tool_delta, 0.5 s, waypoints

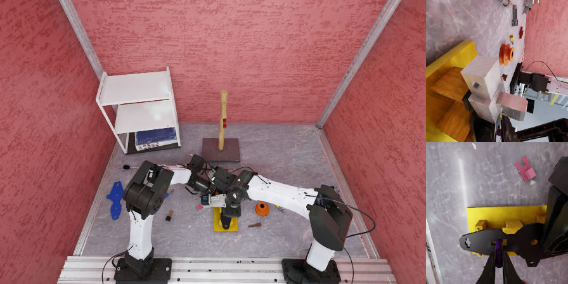R 59 816 311, -19 98 0, 2 1 100, 8. L 52 842 381, 86 41 -30, 39 -91 -12, 7. Camera 901, 1 77 63, 100 -1 0

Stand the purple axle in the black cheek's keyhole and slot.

R496496500501499500492 L501496500503501500501
